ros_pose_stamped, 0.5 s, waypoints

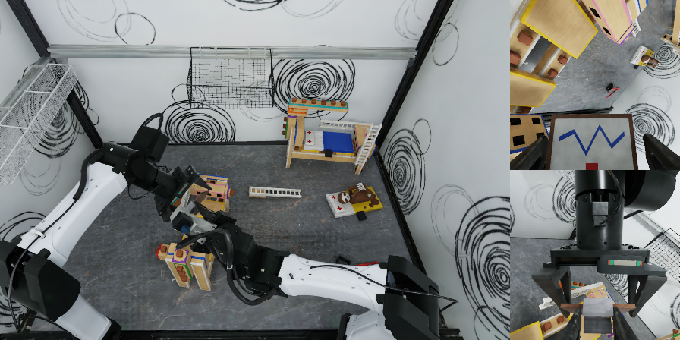R 242 79 293, 79 60 -12, 56 -62 55, 26. L 295 91 253, 6 -64 -77, 55 -62 56, 89. Camera -131 -49 897, 64 -2 -77, -1 -100 1
right_pose: {position: {x: 0.2424, y: 0.0794, z: 0.2932}, orientation: {x: -0.611, y: -0.434, z: -0.661, w: 0.024}}
right_gripper: {position: 0.0259}
left_pose: {position: {x: 0.2954, y: 0.0909, z: 0.2533}, orientation: {x: 0.897, y: 0.280, z: -0.071, w: 0.333}}
left_gripper: {position: 0.0885}

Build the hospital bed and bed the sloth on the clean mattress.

right_pose: {position: {x: 0.2424, y: 0.0794, z: 0.2932}, orientation: {x: -0.613, y: -0.438, z: -0.657, w: 0.018}}
right_gripper: {position: 0.0000}
left_pose: {position: {x: 0.2865, y: 0.1065, z: 0.2722}, orientation: {x: 0.897, y: 0.281, z: -0.071, w: 0.335}}
left_gripper: {position: 0.0895}
